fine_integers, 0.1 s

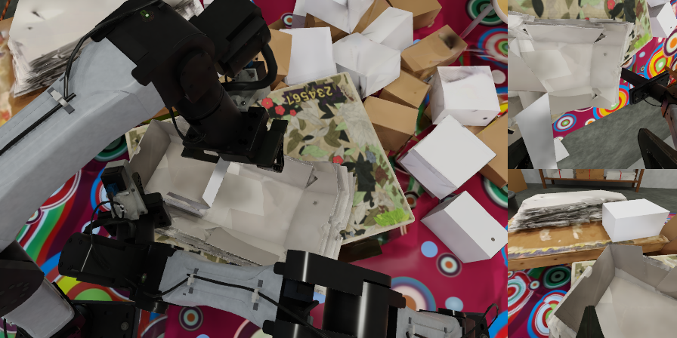R 244 210 105, 93 21 -31, 22 -97 -1, 0. L 238 8 222, -15 -37 -92, -25 -88 40, 92. Camera 51 -7 703, 34 2 -94, 3 -100 -1
24384,20966,10483,-24263,-2693,-17541,0,23819,831,22245,27097,-3892,-1371,9218

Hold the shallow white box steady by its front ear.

24299,21050,9308,-24492,-3057,-17224,54,24302,-446,22113,27076,-3851,-1118,9220
